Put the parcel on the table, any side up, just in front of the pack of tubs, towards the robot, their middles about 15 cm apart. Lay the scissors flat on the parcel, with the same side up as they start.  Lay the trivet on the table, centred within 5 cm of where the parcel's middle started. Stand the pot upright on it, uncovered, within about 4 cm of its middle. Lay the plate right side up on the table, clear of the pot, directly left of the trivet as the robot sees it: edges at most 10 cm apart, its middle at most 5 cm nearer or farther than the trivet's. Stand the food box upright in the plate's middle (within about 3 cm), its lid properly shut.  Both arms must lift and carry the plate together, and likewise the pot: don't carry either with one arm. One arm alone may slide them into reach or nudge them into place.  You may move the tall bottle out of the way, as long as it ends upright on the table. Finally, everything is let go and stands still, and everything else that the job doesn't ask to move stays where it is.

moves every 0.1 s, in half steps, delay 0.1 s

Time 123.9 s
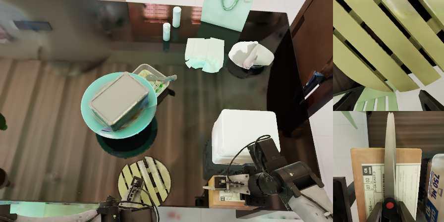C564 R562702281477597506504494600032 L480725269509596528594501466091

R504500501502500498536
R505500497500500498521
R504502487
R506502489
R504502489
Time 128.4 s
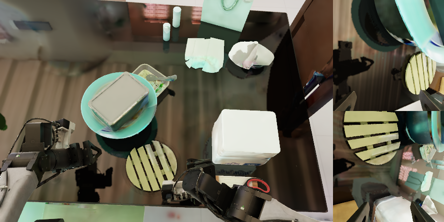C564 R522694296470571563484431570060 L444705311551579533582443509091

R403452576562494527500 L479448551502512454500
R403450574562494527500 L481448551503510452500
R404446572562494529500 L480448553502506454500
R404442570562494529500 L482450554504502456500
R406438568561494531500 L485448558503496460500
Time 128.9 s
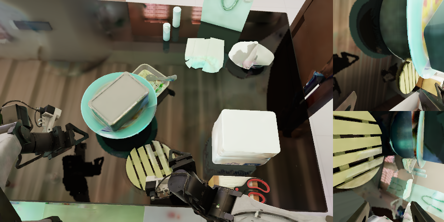C564 R510698305464555575481417552060 L437703321564570530570430512091

R409436567561494531500 L487448563503492460500
R430430550549496531500 L496452546504494466500
R439428546547498531500 L498456544502492468500
R445424543545500531500 L500458543500490467500
R447438543544500528500 L499458549498488467500
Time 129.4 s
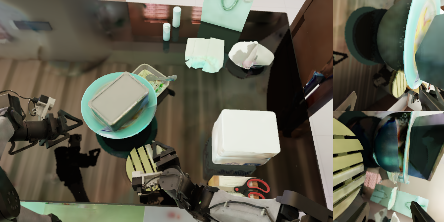C564 R499699312457537582482407533060 L434701330571563531562423515091

R459438535536500527500 L499460536499488469500
R461428534535502529500 L500460535501490472500
R462422532533502530500 L498460534503490474500
R462430532532502528500 L495460538504490476500
R466432530528502527500 L496460534504490476500
